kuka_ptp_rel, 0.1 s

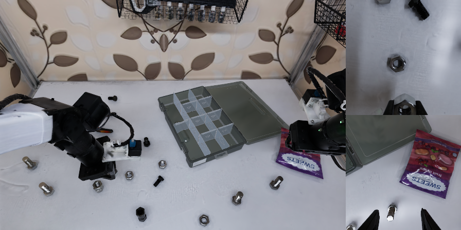R joints -8 74 58 -50 1 0, 296 -345 142, 40 -6 -91, -14 -99 0, 50. L joints -25 95 63 -51 12 57, 273 143 64, 2 -25 -97, -99 -13 1, 23. Camera 10 -13 571, 68 -2 -74, -3 -100 0

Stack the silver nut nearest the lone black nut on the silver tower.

R: GRIP(49.4)
L: PTP_REL {A1 0.34, A2 -1.94, A3 -1.28, A4 -0.11, A5 -0.57, A6 -3.32}
L: GRIP(11.0)
